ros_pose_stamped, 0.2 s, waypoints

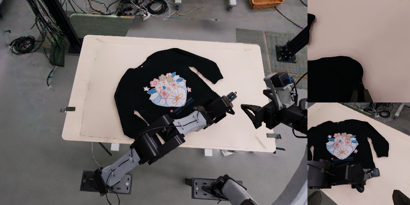R 279 -260 345, 62 44 -65, 57 -82 -1, 91. L 365 -251 28, 50 -48 -72, -74 -66 -7, 9. Camera 56 45 880, 34 1 -94, 6 -100 1
right_pose: {position: {x: 0.2789, y: -0.2599, z: 0.3452}, orientation: {x: -0.868, y: -0.269, z: -0.397, w: 0.131}}
right_gripper: {position: 0.0908}
left_pose: {position: {x: 0.3647, y: -0.2510, z: 0.0277}, orientation: {x: 0.840, y: -0.391, z: 0.355, w: 0.122}}
left_gripper: {position: 0.0088}

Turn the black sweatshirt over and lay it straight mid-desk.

right_pose: {position: {x: 0.2788, y: -0.2601, z: 0.3451}, orientation: {x: -0.868, y: -0.269, z: -0.397, w: 0.130}}
right_gripper: {position: 0.0922}
left_pose: {position: {x: 0.3258, y: -0.2351, z: 0.0320}, orientation: {x: 0.778, y: -0.501, z: 0.347, w: 0.150}}
left_gripper: {position: 0.0000}
